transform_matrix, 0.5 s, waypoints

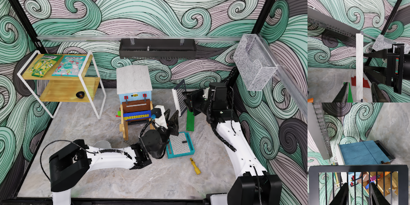R 407 -201 298, 75 51 -42, -35 -24 -91, 34. L 323 -141 295, 90 -41 14, -43 -82 37, 36. Camera -124 -68 885, 65 1 -76, 1 -100 0
right matrix: 0.562 -0.349 0.750 0.407 -0.827 -0.237 0.510 -0.201 0.000 -0.907 -0.422 0.298; gripper: 0.034
left matrix: 0.039 -0.431 0.902 0.323 0.396 -0.822 -0.410 -0.141 0.918 0.373 0.139 0.295; gripper: 0.036

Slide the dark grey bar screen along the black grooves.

right matrix: 0.561 -0.355 0.748 0.407 -0.828 -0.239 0.508 -0.201 -0.002 -0.904 -0.428 0.297; gripper: 0.000
left matrix: 0.036 -0.439 0.898 0.361 0.402 -0.816 -0.415 -0.158 0.915 0.375 0.147 0.303
